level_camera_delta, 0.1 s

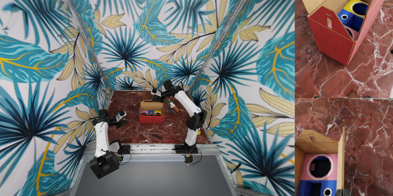R 65 604 467, -79 61 3, 1 -4 100, 2. L -175 676 301, 71 56 42, 51 0 -86, 44. Camera 890, 1 78 63, 100 -2 0

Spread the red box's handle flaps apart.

R502515503496498499498 L500500500500500500499
